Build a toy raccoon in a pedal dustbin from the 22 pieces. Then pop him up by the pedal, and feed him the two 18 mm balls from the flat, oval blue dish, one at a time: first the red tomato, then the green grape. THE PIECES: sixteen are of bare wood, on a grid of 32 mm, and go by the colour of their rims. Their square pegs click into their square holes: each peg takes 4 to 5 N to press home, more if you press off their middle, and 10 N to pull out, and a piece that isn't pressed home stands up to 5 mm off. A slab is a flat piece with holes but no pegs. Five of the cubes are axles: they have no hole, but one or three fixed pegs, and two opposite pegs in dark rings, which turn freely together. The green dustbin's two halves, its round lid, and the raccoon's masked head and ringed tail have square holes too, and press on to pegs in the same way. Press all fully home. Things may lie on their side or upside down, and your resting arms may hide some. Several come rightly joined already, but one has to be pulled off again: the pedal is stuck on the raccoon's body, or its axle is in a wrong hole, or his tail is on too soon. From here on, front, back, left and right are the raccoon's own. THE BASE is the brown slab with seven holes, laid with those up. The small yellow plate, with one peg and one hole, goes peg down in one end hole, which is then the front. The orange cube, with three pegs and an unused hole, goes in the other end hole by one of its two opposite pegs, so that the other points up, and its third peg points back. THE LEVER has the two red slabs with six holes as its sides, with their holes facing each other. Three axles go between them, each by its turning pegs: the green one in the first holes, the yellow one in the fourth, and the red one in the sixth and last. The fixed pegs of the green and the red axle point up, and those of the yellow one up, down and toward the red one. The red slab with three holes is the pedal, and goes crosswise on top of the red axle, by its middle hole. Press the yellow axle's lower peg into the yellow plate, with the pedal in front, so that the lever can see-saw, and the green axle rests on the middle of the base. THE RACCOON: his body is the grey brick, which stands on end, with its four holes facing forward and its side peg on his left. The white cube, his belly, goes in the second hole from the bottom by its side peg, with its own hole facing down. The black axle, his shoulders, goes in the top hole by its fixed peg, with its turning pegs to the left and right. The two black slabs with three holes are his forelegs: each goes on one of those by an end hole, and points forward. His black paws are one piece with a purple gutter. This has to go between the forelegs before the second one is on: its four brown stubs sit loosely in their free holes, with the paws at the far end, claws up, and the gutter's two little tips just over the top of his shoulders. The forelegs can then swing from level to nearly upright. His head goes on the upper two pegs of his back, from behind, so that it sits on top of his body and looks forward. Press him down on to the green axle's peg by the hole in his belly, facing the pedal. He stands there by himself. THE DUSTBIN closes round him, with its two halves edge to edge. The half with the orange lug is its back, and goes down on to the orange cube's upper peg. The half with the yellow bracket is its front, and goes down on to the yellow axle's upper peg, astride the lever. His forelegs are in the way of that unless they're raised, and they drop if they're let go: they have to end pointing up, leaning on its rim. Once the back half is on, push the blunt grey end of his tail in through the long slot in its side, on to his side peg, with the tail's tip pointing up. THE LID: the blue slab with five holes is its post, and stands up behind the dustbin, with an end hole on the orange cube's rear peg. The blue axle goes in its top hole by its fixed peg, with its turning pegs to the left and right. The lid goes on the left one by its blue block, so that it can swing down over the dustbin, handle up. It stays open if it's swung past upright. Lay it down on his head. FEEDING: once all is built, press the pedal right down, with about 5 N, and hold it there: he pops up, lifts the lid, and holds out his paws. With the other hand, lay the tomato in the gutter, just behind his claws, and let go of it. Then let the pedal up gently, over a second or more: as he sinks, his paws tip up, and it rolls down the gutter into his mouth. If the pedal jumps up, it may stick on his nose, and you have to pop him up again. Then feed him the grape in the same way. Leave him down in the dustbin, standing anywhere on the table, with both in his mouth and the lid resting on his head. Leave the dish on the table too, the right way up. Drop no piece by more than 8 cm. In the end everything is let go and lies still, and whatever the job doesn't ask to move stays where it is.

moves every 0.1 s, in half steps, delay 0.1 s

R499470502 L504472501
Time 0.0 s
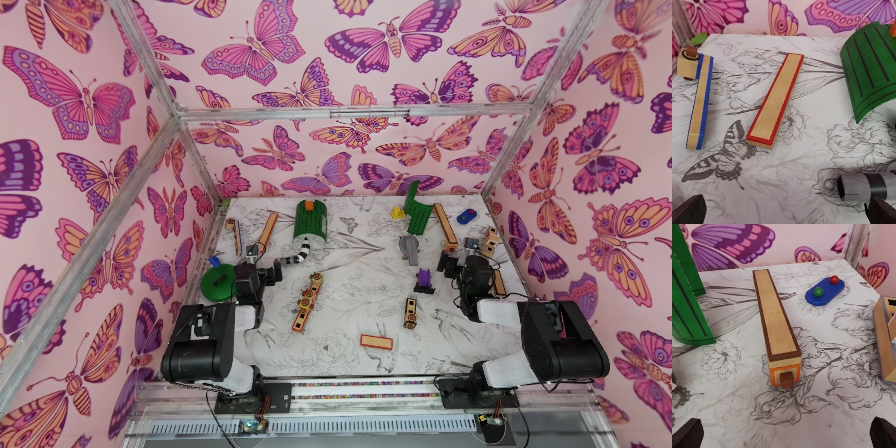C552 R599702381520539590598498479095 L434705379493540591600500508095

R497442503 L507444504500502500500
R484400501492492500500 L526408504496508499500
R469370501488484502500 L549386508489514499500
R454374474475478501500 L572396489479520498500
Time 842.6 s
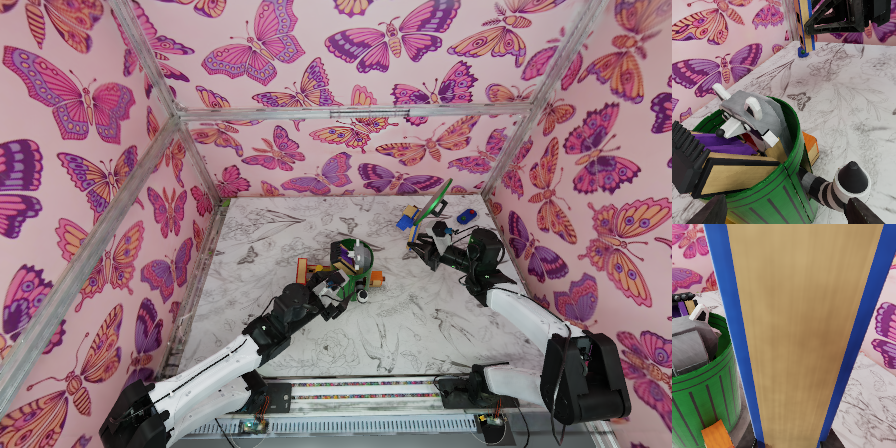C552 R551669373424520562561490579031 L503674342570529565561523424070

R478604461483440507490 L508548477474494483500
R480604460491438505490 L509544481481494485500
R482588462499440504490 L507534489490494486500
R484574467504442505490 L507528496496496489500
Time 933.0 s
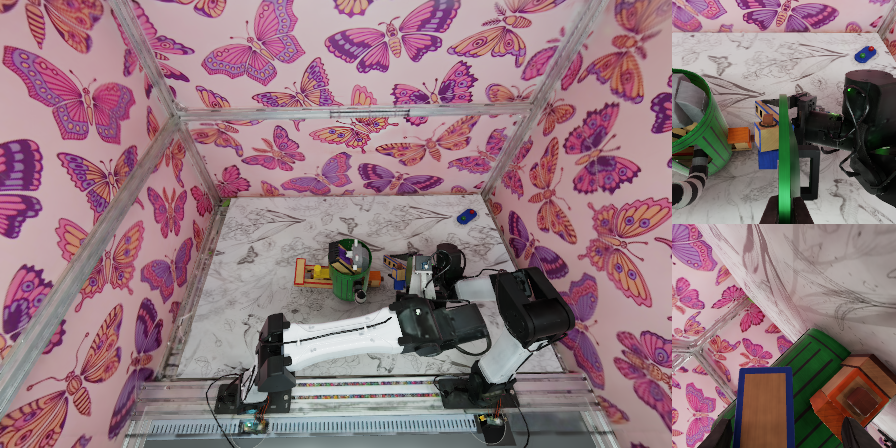C552 R541706372417536543495572431062 L545657332514555582599491489008

R498488513 L499498504
R498488513 L499498504
R497488511 L499498504
R497488511 L499500504
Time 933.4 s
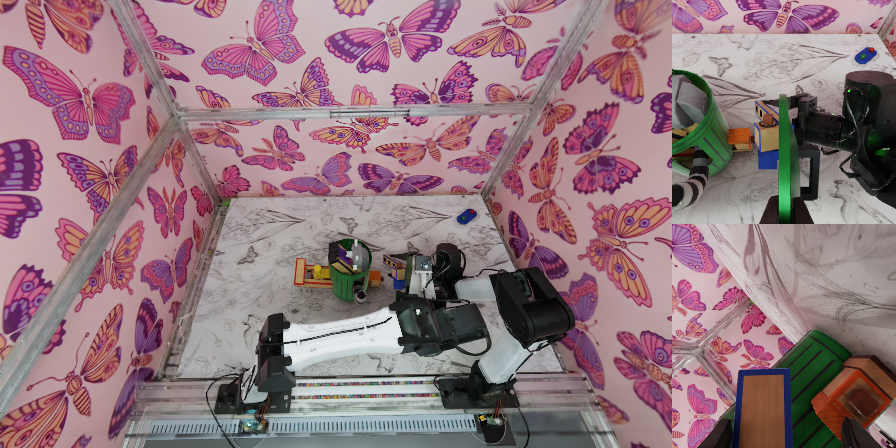C552 R541706373417536544495572431062 L544657332514554583599491489008

R497488511
R499488511
R499488511
R499488511
R499490509
R499490509
R499490509
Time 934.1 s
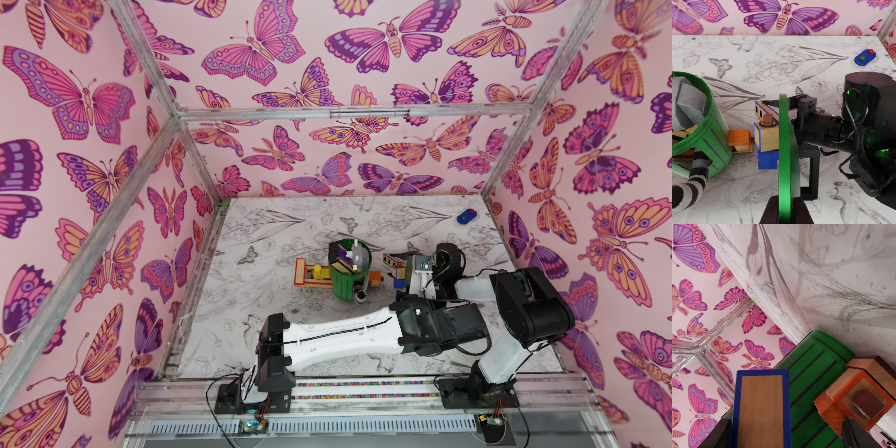C552 R541705373418535544494572431062 L545656332514554583599491489008

R499492509
R499492509
R499492509
R498492507
R498492507
R500492506
R500492506
R500492506
R500492508
R500492508
R500492506
R500494506
R499494504
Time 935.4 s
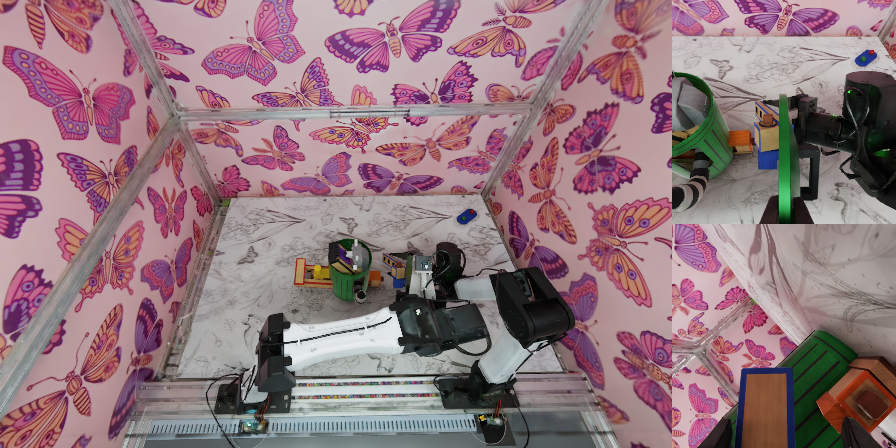C552 R541705374418535544494573432062 L544656332514553583599492489008

R500494506
R500494506
R499494504
R499494504
R499494504
R499494504
R499494504
R499494504
R499494504
R501496504
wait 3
R499496502502498501500
R495494506
R494492506
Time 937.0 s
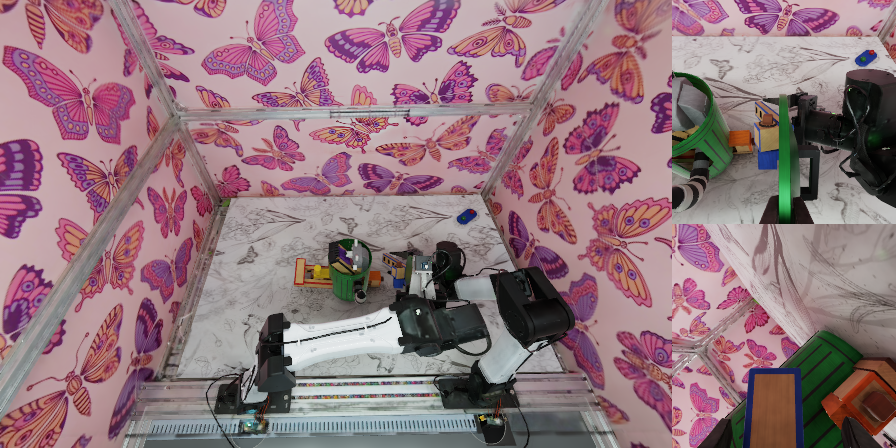C552 R540704374418535545494573432062 L544656332514553583599492489008

R494492506503498503500
R494498502
R496502499
R495504497
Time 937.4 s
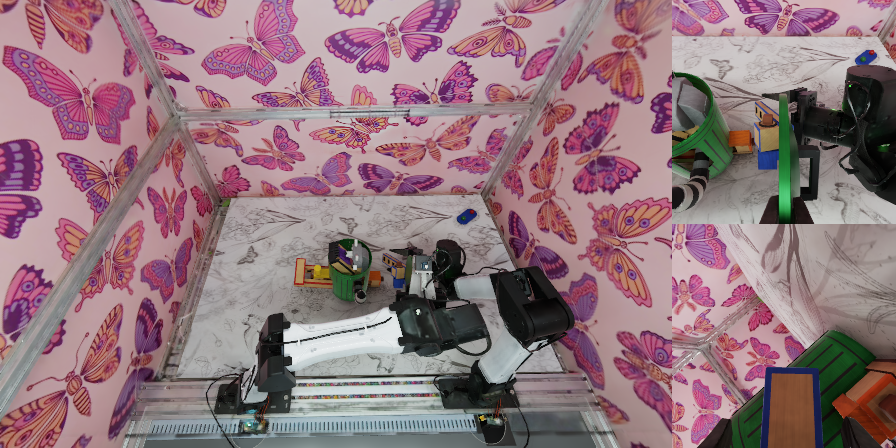C552 R540702376417533546493575434062 L544656332514553583599492489008

R495504497
R497504497
R497502497
R497502497
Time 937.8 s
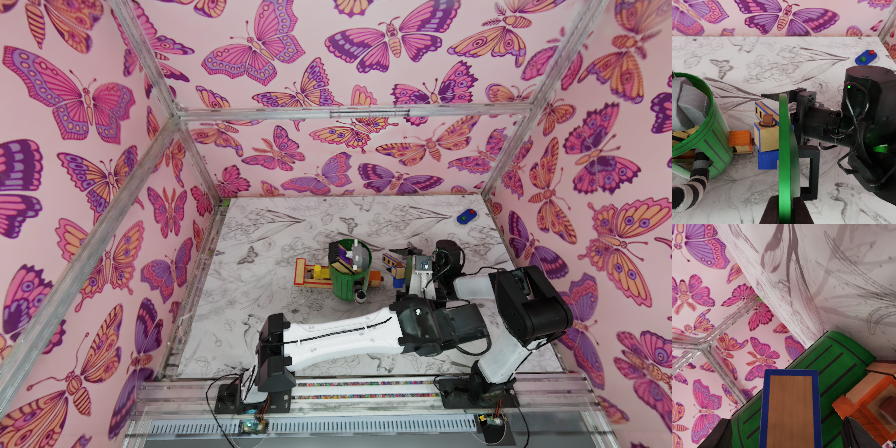C552 R540703376417533546493575434062 L544656332514553583599492489008

R497502497
R497502497
R497502497
R499502496
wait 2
R499500498498498501460
R499502498498500501460
R499502498498500501460
R499502498498500501470
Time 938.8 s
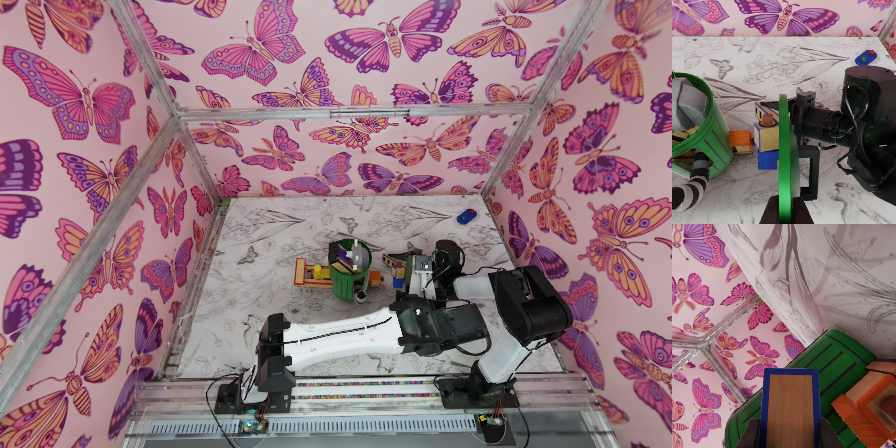C552 R539703376417532545493575434031 L544656332514553583599492489008

R499502498500500500470
R499502498500500500470
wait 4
L502500499500500500517
L502500499500500500517
L502500499500500500513
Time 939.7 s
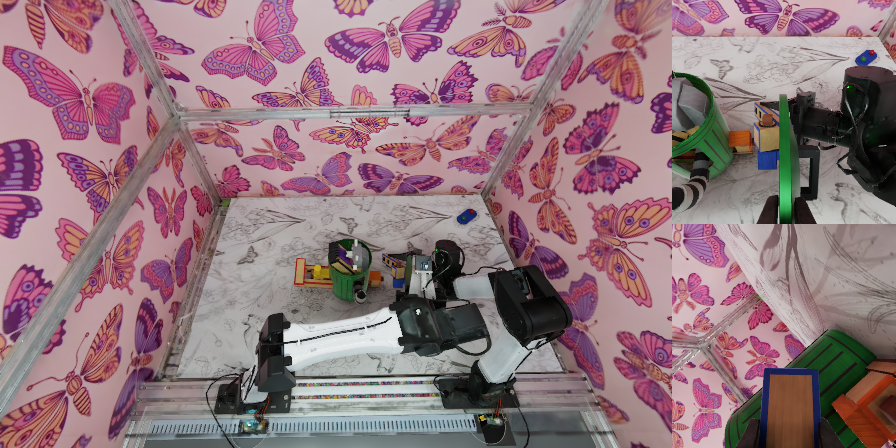C552 R539703376417532545493575434031 L544656332514553583599492489010

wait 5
R504502501
R505500503499504498490
R511500503498508494490
R517502501499512490490
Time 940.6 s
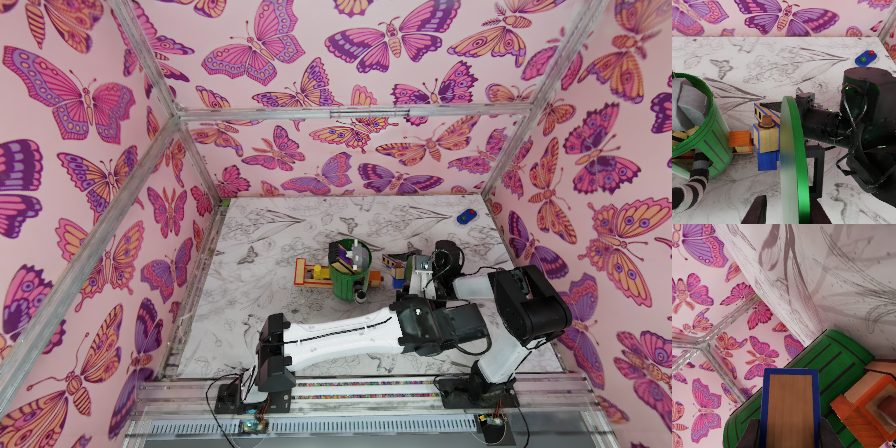C552 R539703376417533545493574434031 L545656332514553583599492489024

R523500499498516486490
R527494498499520482490
R531490499500522479490
R535492498499526475490
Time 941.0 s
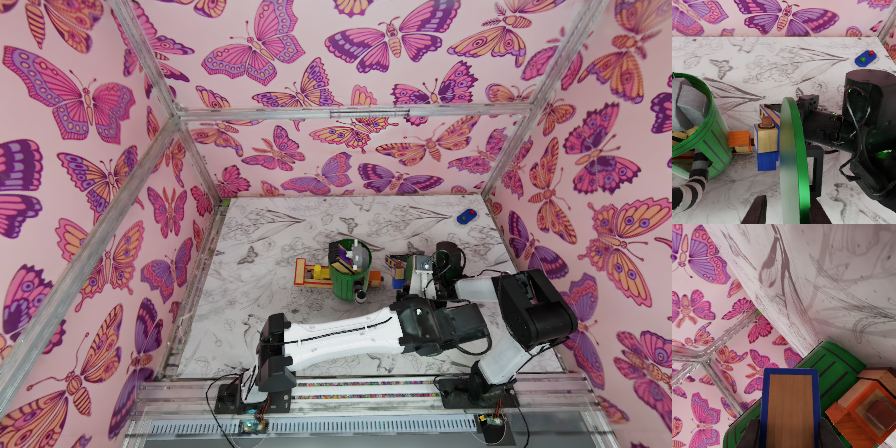C552 R542704376422537550493574433031 L545656332514553583599492489024

R541500496496528472490
R544502495493532471490
R548502492493532469490
R549504489493534469490
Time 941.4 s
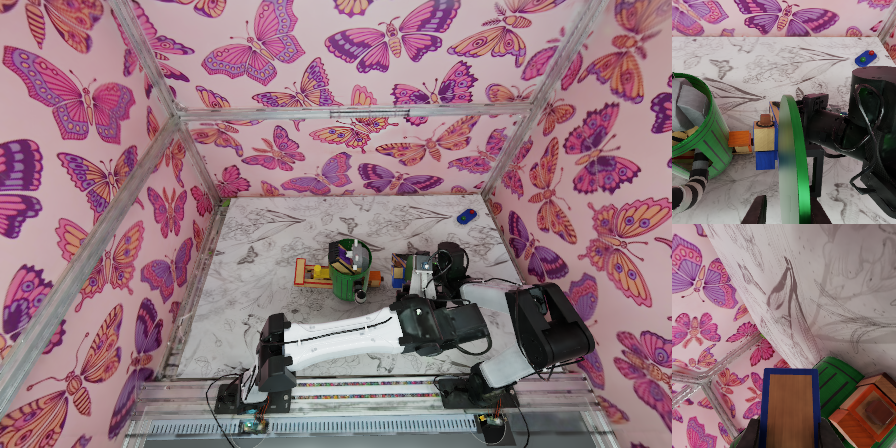C552 R547702375434546560493575435031 L545656332514553583599492489024

R548504487493534469490
R546504486493532471490
R540504488493526477490
R537504491494524481490
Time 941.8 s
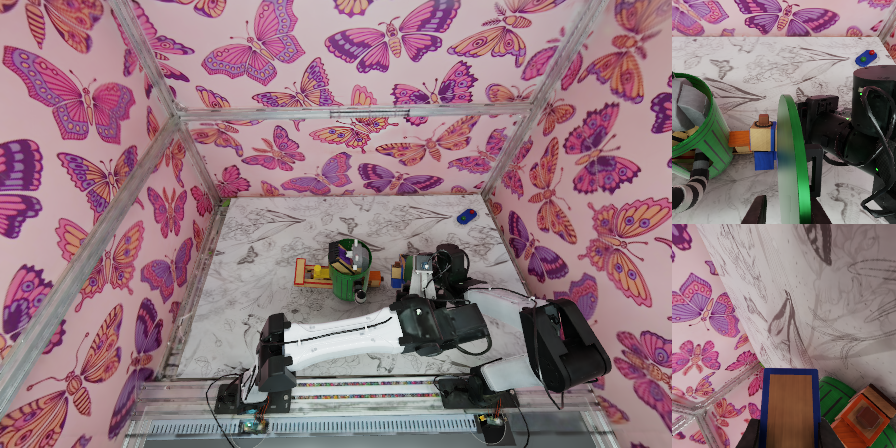C552 R551701374449554567494576435031 L545656332514553583599492489024

R534502489493522483490
R530500489493520485490
R528494489495520485490
R528492489498520486490
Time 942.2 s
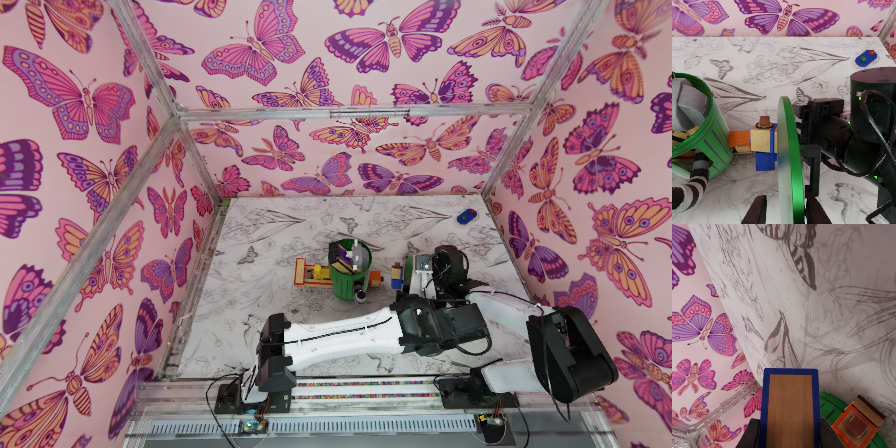C552 R554702373459559570495575434031 L545656332514553583599492489024

R525490492498516488490
R524490495497514490490
R518492497498512494490
R512490498499508496490
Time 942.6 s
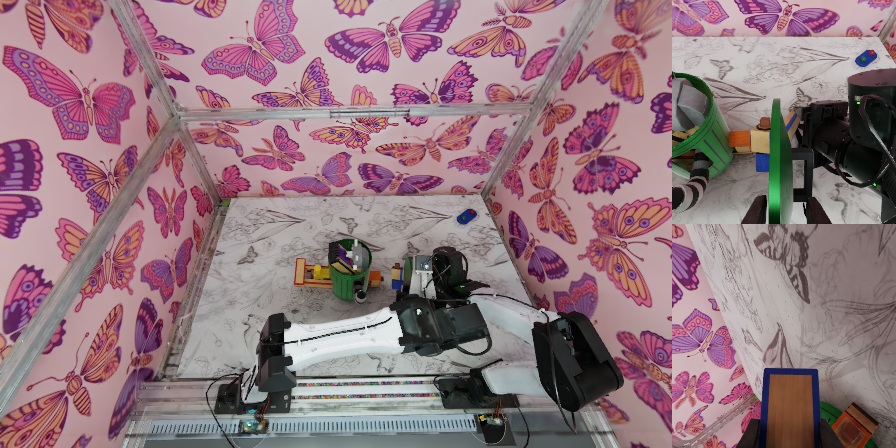C552 R557703372466562571496574433031 L545656332514553583599492489024

R508486500501506498490
R509484501
R509484501
R506484500
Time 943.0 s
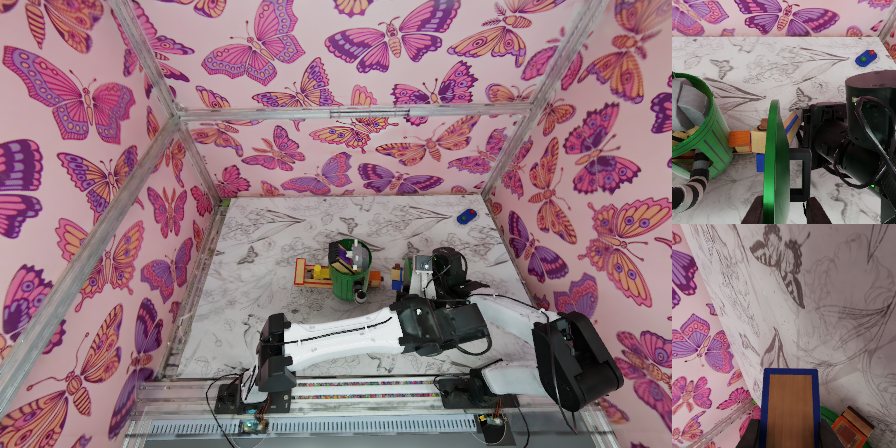C552 R557703371468563571496574432031 L545656332514553583599492489024

R507484502
R507484502
R507482502
R506484500
R507484502
R507482502
R507482502
R507482502
R507482502
R507482502
R505484503
R503488503
R501492504
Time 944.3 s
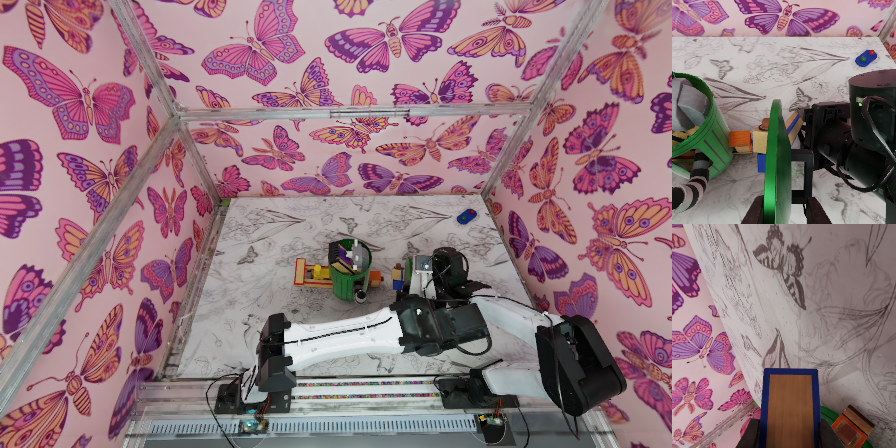C552 R558702371469563571495574433031 L545656332514553583599492489024

R499492504
R499492504
R497490505
R497490505
R497490505
R497490505
R497490505
R497490505
R497490505
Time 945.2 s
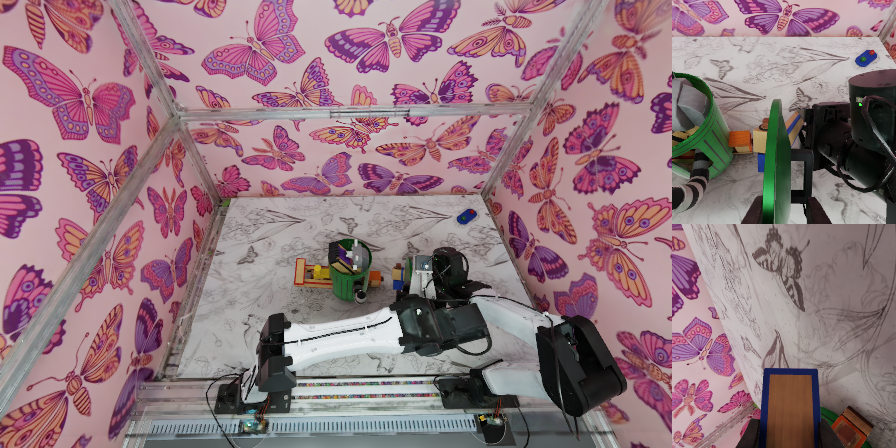C552 R558702371470563571495574433031 L545656332514553583599492489024

R499494504
hold
hold
hold
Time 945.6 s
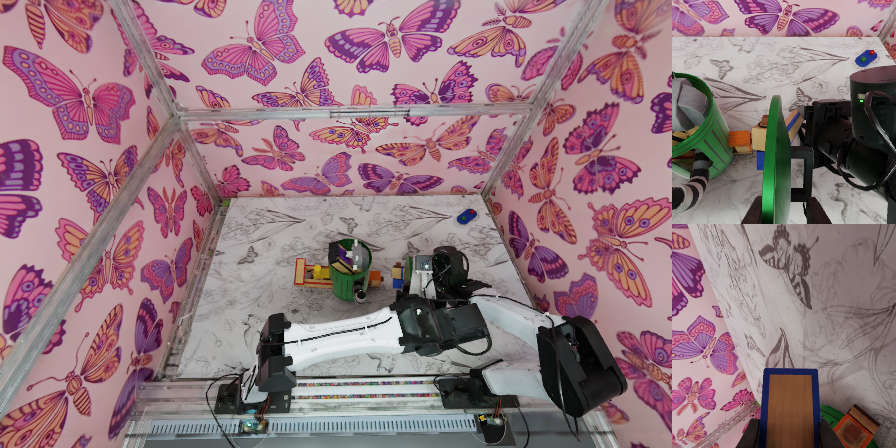C552 R558701372470562572495574433031 L545656332514553583599492489024

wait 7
R494502502499498502490
R488502502499496504490
R476504503500492508490
R468506506499490511490
R460508506500486513490
R454504506502484514490
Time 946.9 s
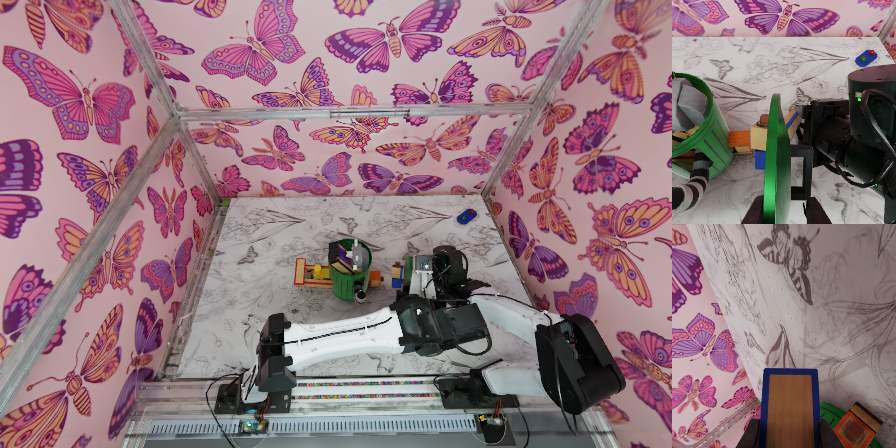C552 R557701372467562571494574433031 L545656332514553583599492489024

R456498505504484513490
R456496507504486513490
R464496507504488511490
R468496506503490510490
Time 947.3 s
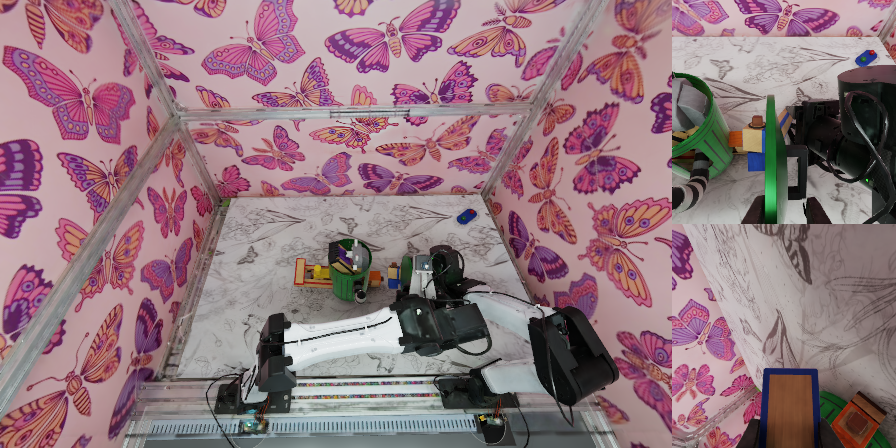C552 R552702372461561569494573432031 L545656332514553583599492489024

R476496503504492507490 L499498496
R482498501504494505490 L497494490
R486500502503494503490 L497490484
R488502502501494504490 L496486480
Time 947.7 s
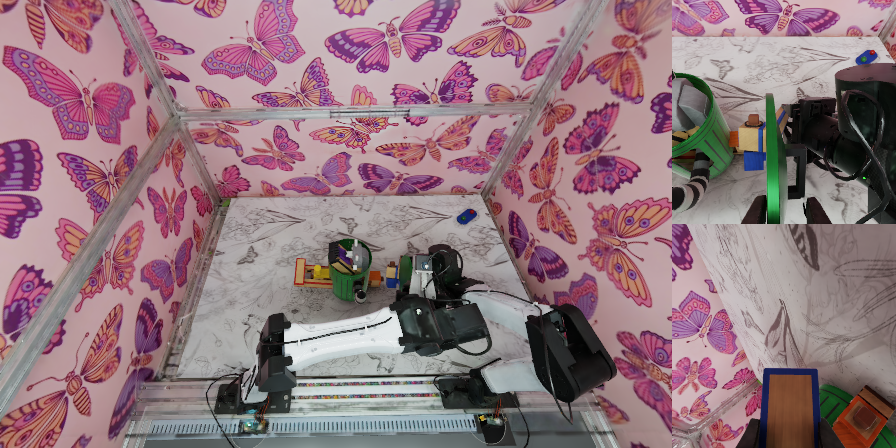C552 R550701373458559569494574433031 L544656332514553583599492489024

R487504500 L496484472
R488504502 L492484467
R490504501 L488484468
R490504501 L487486471
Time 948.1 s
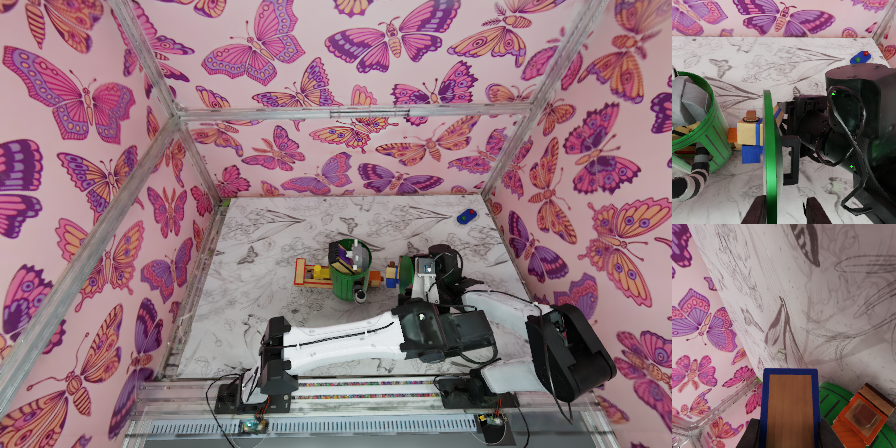C552 R550701373457559568494574433031 L545653328515553583599490488024

R490504503 L486488475
R490504503 L487492479
R490502503 L488494481
R492502500 L488494483
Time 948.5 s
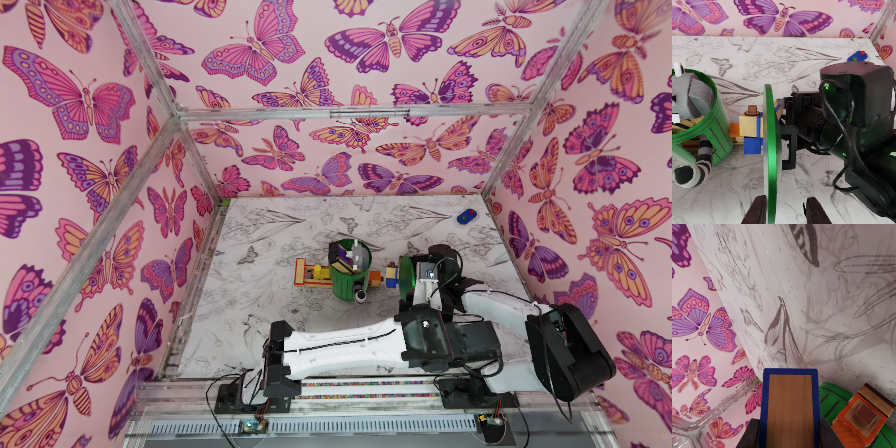C552 R550701373457559568494574433031 L544650324515553583599490489024

R490502501 L488494483
R490502503 L488492483
R492502502 L490496488
R492502502 L491498492
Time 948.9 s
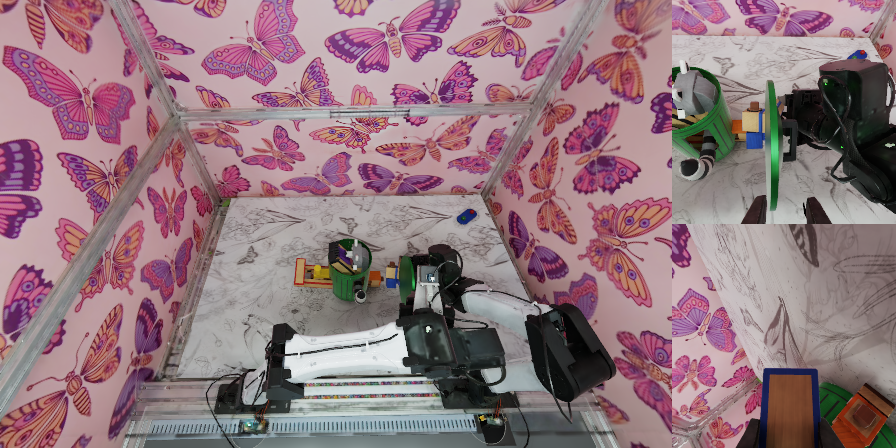C552 R550701373457559568494574433031 L544649322515553583599490489024

R490502501 L493502496
R492502502 L493502498
R492502502 L495502497
R492502502 L495500497
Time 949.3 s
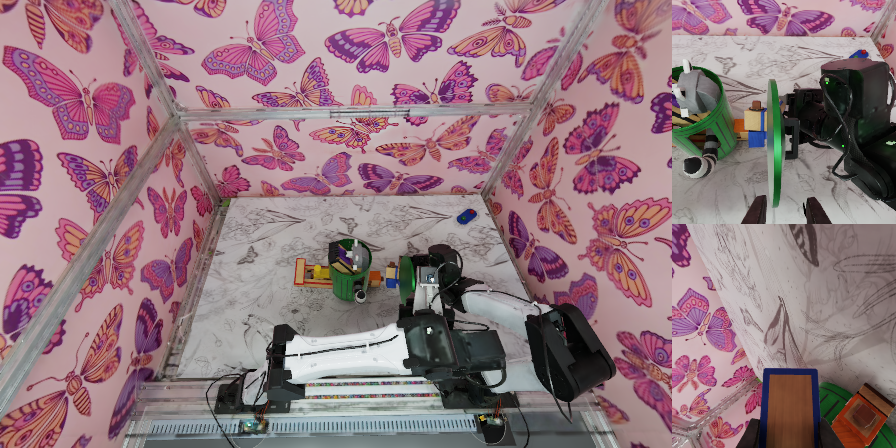C552 R550701373457559568494574433031 L543649321514554583599491489024

R492502502 L495500497
R492502502 L495500497
R492502502 L495500497
R494502502 L497500497
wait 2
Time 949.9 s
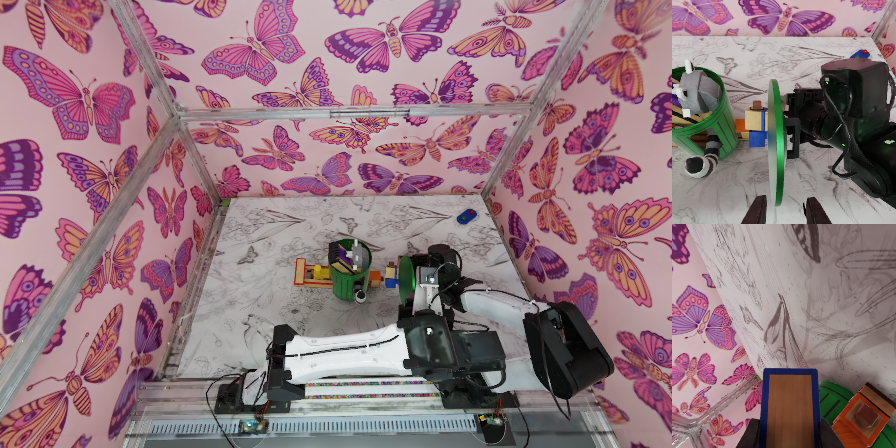C552 R549702373456558568494574433031 L543649321514553583599491489024

hold
hold
L485482519502496499492
L469464537505492494492
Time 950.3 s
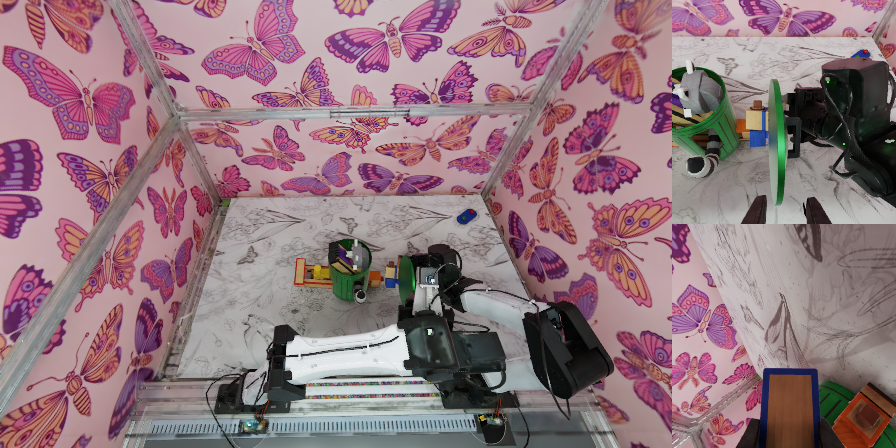C552 R549701373455558568494574433031 L543649321513553584599492489022

L469464537505492494487
L457450544505490494489
L446434548505492490492
L436420551507492488500
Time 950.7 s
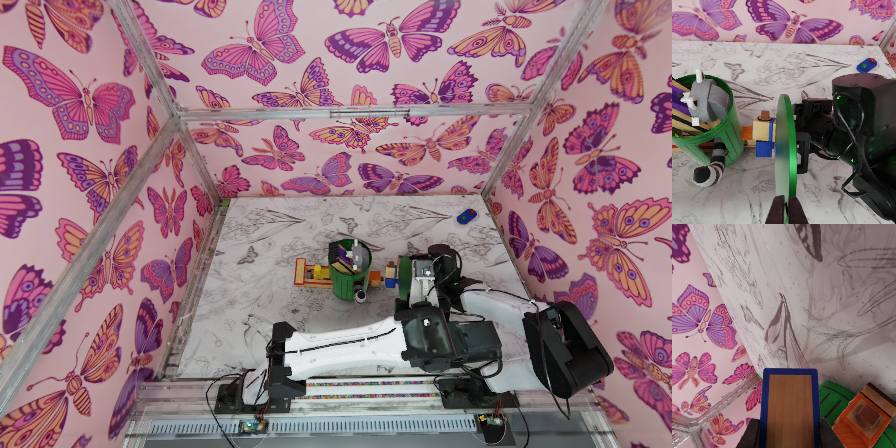C552 R549701373455558568494574433031 L541647325511552585599491493004

R501504498494500500490 L426414552509490487500
R503506497490500501490 L425418550509490489500
R505508496484500503490 L429426549510490491500
R506510494484500503490 L450448534507494496500
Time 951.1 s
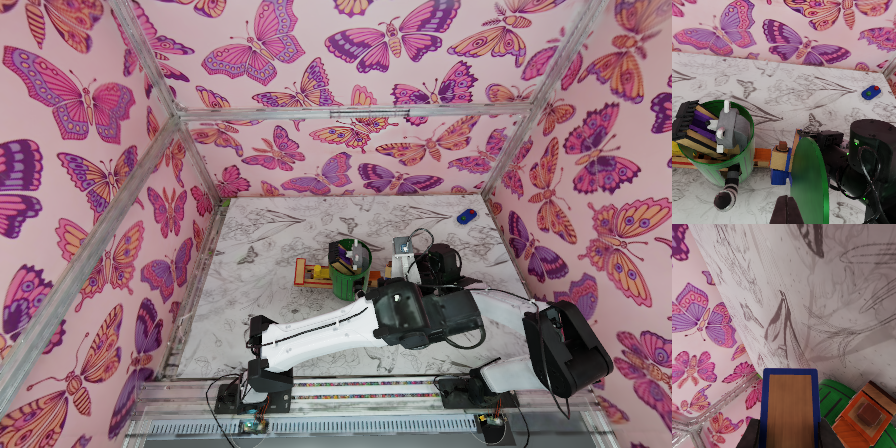C552 R548701373454558567494574432031 L531636333508548587599485499000

R507516489480500502490 L445446533506494494500
R509520489473500502490 L437442534506492494500
R511522488470500503490 L424434540506490492500
R511518488476500503490 L437442532506492492500
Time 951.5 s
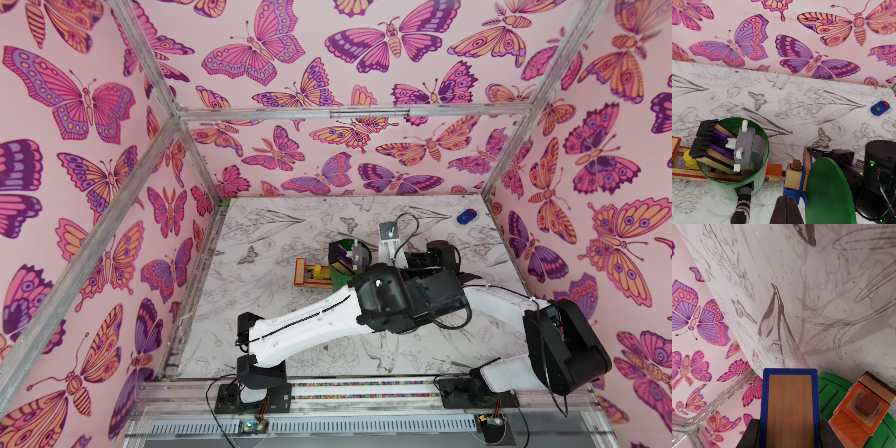C552 R547701373452561563494569428031 L524631338504546589599484503000

R511522482474500504490 L430450530503494497500
R511524480471500502490 L424460532499496502500
R511522482468500504490 L412466541495496504500
R509520483466498504490 L413492543483500512500
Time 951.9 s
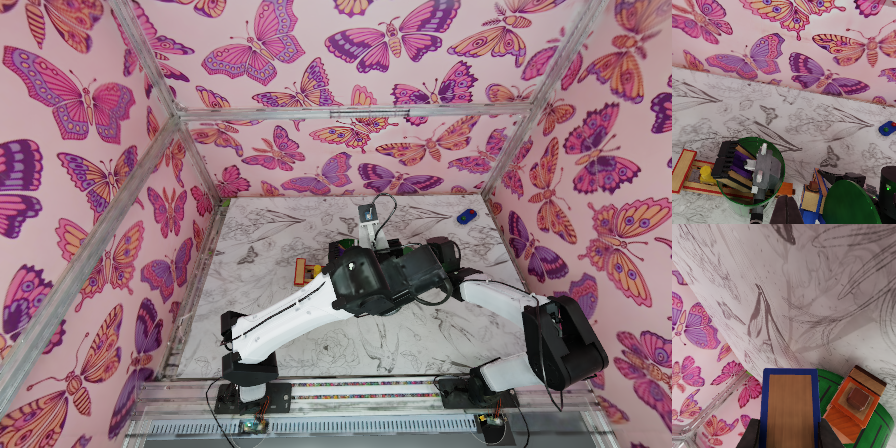C552 R547702372450566556494562422031 L514624344500544590598483509000

R511524480462498505490 L420518539472508519500
R509526476466498504490 L447532526470514519500
R510528472462498505490 L458552519463520522500
R510526470458498507490 L461560516456526522500
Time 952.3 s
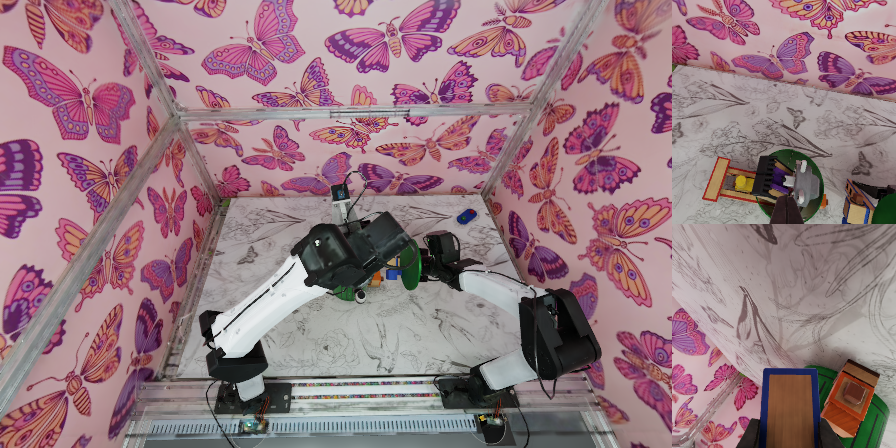C552 R547703372447570547494552415031 L502625352493552585599491513000

R510526470454496508490 L450568515450528520500
R510524470452496506490 L447568510449530518500
R509526462450496507490 L449566499447536512500
R508526458448494508490 L453564491445538506500
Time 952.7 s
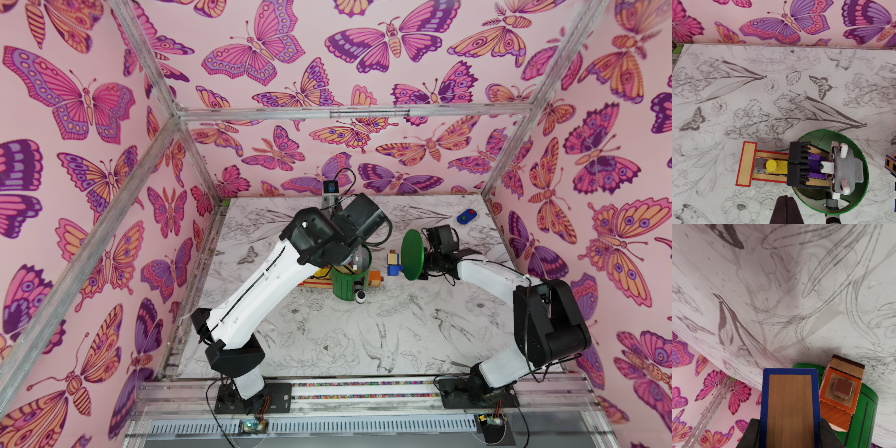C552 R547705372444575535494538408031 L492635357490569572600506508000

R509526455450494507490 L455560484448540499500
R509526455450494509490 L458558479448542495500
R505524455452494508490 L462554472450546486500
R503522455454494508490 L468548470452546479500
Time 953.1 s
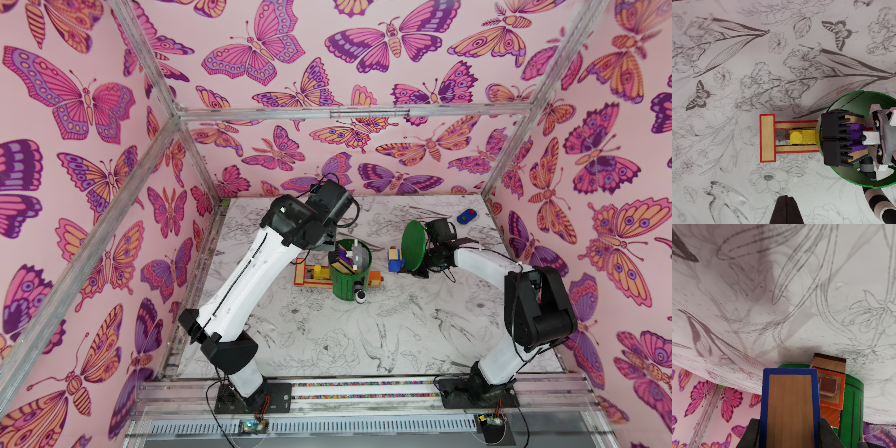C552 R547707371441578522495523403031 L483644359493584554599511496000

R489522457462494505490 L482554476453540470500
R479524458468496506490 L497562484457536463500
R478522461474498504490 L518570499462524459500
R477518465478498503490 L533574513469512459500
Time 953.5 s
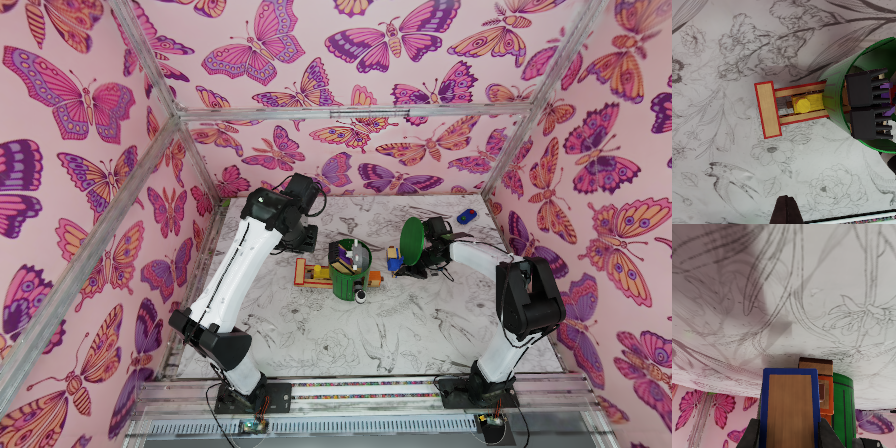C552 R545710369438578510496509401031 L474656357506596528599499483000

R482514470482500501490 L542560523478506463500
R491510478484500501490 L543566531479498465500
R499506482486502502490 L540570534481492466500
R500506481488502502490 L532558530485492471500
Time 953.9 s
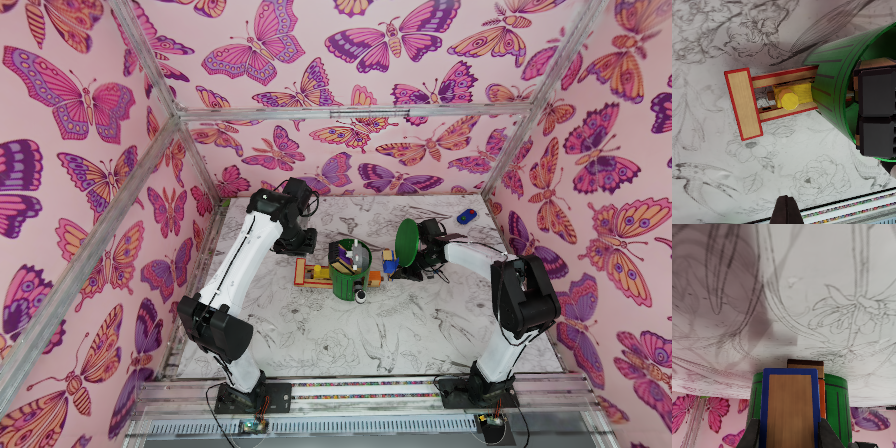C552 R542712368438578506497506400031 L476666359516598515598486484000

R502504479488502502490 L532560528485488471500
R502506479488500502490 L532558528487486472500
R503506476485500500490 L527548521489488476500
R503506476485500500490 L527544519491488478500
